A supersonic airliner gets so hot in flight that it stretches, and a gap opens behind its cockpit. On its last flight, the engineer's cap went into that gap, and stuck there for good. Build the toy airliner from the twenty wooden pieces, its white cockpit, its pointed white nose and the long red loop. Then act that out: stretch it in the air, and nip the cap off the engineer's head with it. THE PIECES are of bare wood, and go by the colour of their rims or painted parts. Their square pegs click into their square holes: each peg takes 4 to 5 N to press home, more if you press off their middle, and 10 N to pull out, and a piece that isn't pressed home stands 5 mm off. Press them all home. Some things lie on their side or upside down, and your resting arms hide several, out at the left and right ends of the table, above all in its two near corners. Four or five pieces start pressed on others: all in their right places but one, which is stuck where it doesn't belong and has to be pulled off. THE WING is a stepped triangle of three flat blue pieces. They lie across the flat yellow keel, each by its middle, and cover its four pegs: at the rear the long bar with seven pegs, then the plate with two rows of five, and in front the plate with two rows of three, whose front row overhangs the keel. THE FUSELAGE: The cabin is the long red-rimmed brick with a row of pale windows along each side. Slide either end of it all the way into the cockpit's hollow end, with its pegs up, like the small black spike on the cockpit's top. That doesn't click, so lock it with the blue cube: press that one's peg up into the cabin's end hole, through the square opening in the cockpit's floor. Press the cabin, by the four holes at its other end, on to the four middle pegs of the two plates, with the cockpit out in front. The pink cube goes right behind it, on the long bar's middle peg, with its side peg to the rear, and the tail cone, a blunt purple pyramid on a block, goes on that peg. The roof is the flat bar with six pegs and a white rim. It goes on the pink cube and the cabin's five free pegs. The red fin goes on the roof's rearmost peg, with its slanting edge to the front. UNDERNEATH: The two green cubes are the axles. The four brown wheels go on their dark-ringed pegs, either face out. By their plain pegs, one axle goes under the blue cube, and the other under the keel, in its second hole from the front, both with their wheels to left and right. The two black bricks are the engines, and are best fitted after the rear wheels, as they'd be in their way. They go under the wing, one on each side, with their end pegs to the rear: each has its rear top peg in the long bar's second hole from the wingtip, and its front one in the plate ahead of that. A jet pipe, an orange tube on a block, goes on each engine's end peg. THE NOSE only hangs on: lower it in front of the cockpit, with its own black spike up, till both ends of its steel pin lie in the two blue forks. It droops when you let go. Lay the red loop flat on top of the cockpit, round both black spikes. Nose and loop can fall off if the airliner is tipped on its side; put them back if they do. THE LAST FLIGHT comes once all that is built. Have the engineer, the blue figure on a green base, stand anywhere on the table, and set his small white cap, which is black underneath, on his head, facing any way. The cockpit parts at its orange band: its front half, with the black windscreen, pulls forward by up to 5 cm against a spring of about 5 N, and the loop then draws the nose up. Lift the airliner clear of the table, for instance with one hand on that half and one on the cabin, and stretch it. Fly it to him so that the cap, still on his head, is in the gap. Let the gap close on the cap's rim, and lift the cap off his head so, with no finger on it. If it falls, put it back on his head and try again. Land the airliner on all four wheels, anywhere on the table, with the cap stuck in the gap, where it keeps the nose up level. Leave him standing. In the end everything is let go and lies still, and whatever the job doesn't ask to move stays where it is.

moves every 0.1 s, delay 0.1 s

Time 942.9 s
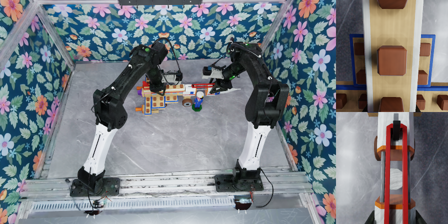C559 R552682392448585499496499600041 L495685391528596502504501400033

R513498500497505498490 L475478519509497502490
R513498499497505498490 L475479519509497502490
R513498499497505498490 L475479519509497502490
R513498499497505498490 L475478518509497502490
R513498499497505498490 L475478518509497502490
R513498499497505498490 L475479518509497502490
R513498499497505498490 L475478518509497502490
R513498499497505498490 L475479518509497502490
R515500498499505498490 L474480511507496503490
R517502498501504498490 L474482505506496504490
R518503498502504498490 L474482501505496504490
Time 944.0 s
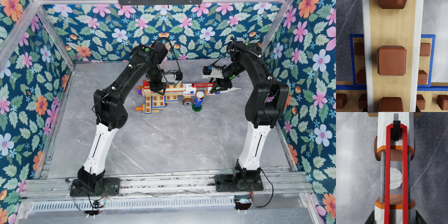C559 R552682392448586499496499600041 L496686391529596502503501400033

R518498499504504498490 L472476498505496505490
R517494501506503498490 L471472501507495505490
R517492503507503498490 L472471503508495505490
R517492504507503498490 L472471504509495505490
R517492504507504498490 L473472505509496504490
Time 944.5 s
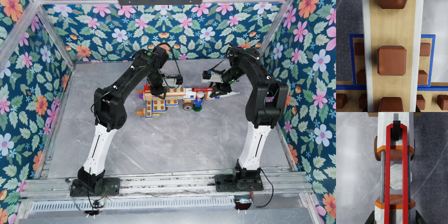C559 R553688390448585496497503600041 L496691389528596499503498400033

R517493504507504497490 L473473505508496504490
R517490504507504497490 L473471506508496504490
R517487506507504497490 L473467507509496504490
R517485506507504497490 L472465507509496504490
R517484505507504497490 L472465506508496504490
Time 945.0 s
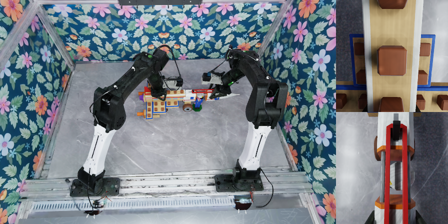C559 R553690390448585496496502600041 L497693389528596499503498400033

R516484505506504497490 L472465505508496504490
R516484504506504497490 L472465505508496504490
R516484504506504497490 L472464505508496504490
R517484504506504498490 L472464505507496505490
R516484504506504498490 L471464505507496505490
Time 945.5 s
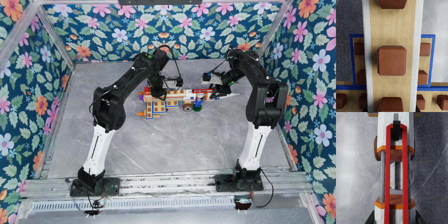C559 R553690390448585497496502600041 L497693389528596500503499400033

R514486504505504498490 L469467507507496505490
R513487505503504498490 L468469508506497506490
R512488505502504498490 L466471509505497506490
R511490506501505498490 L465473510504497507490
R511492505500505497490 L465476510504497506490
R511493505499505497490 L465478511503497506490
R511493506499505497490 L466479511503497506490
R512494505499505497490 L466480511503497506490
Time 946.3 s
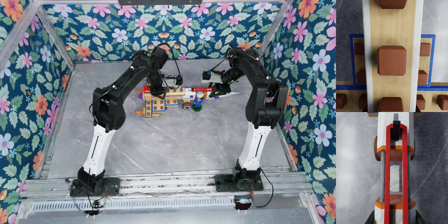C559 R552688391447585497496500600041 L496691390527596501504500400033

R512496504499505497490 L467482509503497506490
R513498502498505497490 L467483508502497506490
R513498502498505497490 L467484508502497506490
R513498503499505497490 L467484508503497506490
R513497503499505497490 L468484508503497505490
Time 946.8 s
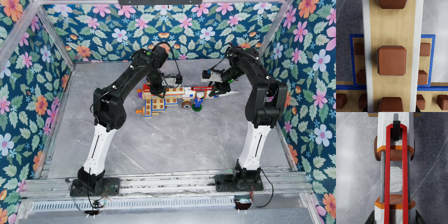C559 R552688392447585498496500600041 L495690390527596501504500400033

R513497502499505497490 L468484508503497505490
R513497503499505497490 L468484508503497505490
R512497505500505497490 L474483506503497505490
R510496507502505497490 L479483504502497504490
R508499505500504498490 L482483504502497504490
R507502502499504498490 L484482504503497504490
R506494502501504498490 L484483505504497504490
R505486501504504498490 L484483506505497505490
R503486501504504499490 L486482506505497504490
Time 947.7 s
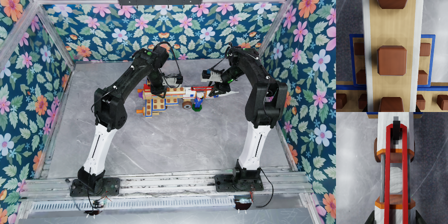C559 R551688392447585497496501600041 L496690390527596501504500400033

R503486502503504499490 L488482506505498504490
R500485501503503500490 L491481506505499502490
R497484501503503501490 L494480506505499501490
R494483501503503502490 L496479506506500500490
R491482500503502503490 L499478506506500499490
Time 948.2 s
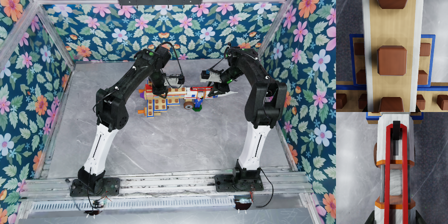C559 R550688391447585497496500600041 L498690390527596501504500400033

R488481500503501504490 L503478505506501497490
R485480499503501504490 L506477506507501496490
R487480500504501504490 L505477507507501496490
R487481500504501504490 L504477506507501496490
R488481500504501505490 L504477506507501496490
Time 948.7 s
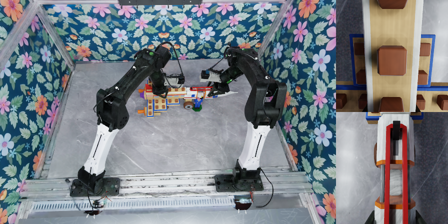C559 R550688391447585497496501600041 L498690390526596501504500400033

R488481500504501505490 L504478506506501496490
R488475499503501505490 L504475505506501496490
R488470498503501505490 L504472505506501496490
R488466499504501505490 L506468508508501495490
R488465499504501505490 L507466511510501494490
R488468498501501505490 L508461511510501493490
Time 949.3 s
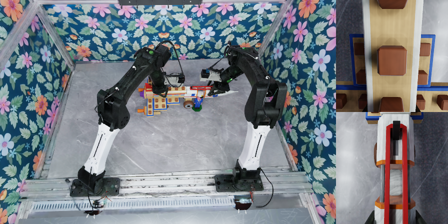C559 R550686392447585498496500600041 L498688391526597502504501400033

R488471497498501505490 L509455512511501492490
R488472496497501505490 L509451511511501492490
R487477493496501506490 L508453507511501492490
R486484490493501506490 L507457503511501491490
R486490490493501506490 L507462504510501491490
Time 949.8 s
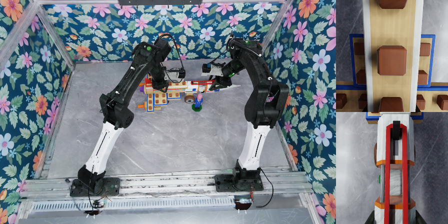C559 R551678394448586502496496600041 L498681393527596506504505400033

R487491492494502507490 L508463506510501491490
R487491493495502507490 L508464507511501491490
R487491493495502507490 L508464507511501491490
R487491493495502507490 L508464507511501491490
R487491493495502507490 L508464507511501491490
R487491493495502507490 L508464507511501491490
R487491493495502507490 L508464507511501491490
R488491494495502506490 L509465508511501491490
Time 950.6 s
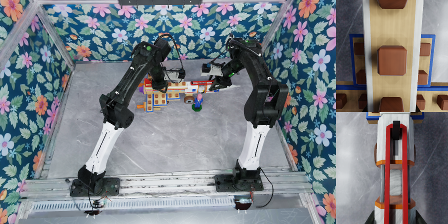C559 R550678393448585500495497600041 L497681392527596506504505400033

R490493495495502506490 L510468509510501490490
R491496494495502505490 L511471508509501490490
R491498493494502505490 L511473507508501491490
R491499493494502505490 L511474507508501491490
R491499493494502505490 L511474507508501491490
R491491481496502505490 L513465499508502490490
R491491481496502505490 L513465499508502490490
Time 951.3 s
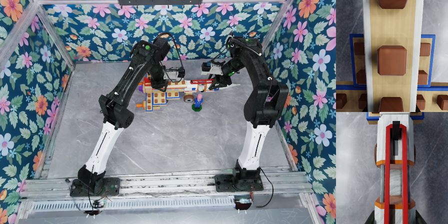C559 R550676393447585501495496600041 L497679392526596508504507400033

R491491481496502505490 L513465499508502490490
R491491484496501505490 L512465499508500490490
R490492485496501505490 L512466500508500490490
R490493486495501505490 L512468500507500490490
R490495486495500505490 L511470501507500491490
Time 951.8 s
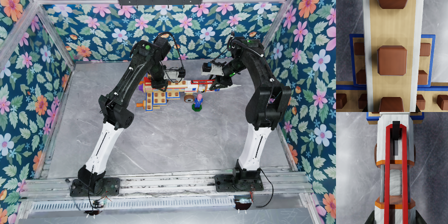C559 R550675392447585503497495600041 L497678391527596508503508400033

R490496487495500505490 L511471501507500491490
R490496487495500505490 L511471501507500491490
R490496487495500505490 L511471501507500491490
R492497490496500504524 L509477501505500492524
R493498492496500503524 L507482501505500494524
R495498495498500502522 L506487501504500495521
R502501503503498498500 L494509497497499503500
